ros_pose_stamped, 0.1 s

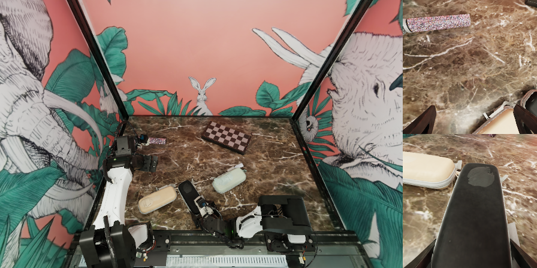R 137 88 20, 70 56 -45, 63 -78 1, 77. L 297 325 171, 55 -10 -83, -18 -98 0, 92. Camera -129 87 894, 63 -2 -78, 0 -100 2
right_pose: {position: {x: 0.1374, y: 0.0878, z: 0.0200}, orientation: {x: -0.802, y: -0.289, z: -0.495, w: 0.170}}
right_gripper: {position: 0.0772}
left_pose: {position: {x: 0.2970, y: 0.3247, z: 0.1707}, orientation: {x: 0.952, y: -0.085, z: 0.291, w: 0.029}}
left_gripper: {position: 0.0923}

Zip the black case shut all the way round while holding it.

right_pose: {position: {x: 0.1361, y: 0.0886, z: 0.0520}, orientation: {x: -0.805, y: -0.294, z: -0.487, w: 0.171}}
right_gripper: {position: 0.0360}
left_pose: {position: {x: 0.2931, y: 0.2954, z: 0.1634}, orientation: {x: 0.942, y: -0.208, z: 0.263, w: 0.031}}
left_gripper: {position: 0.0827}
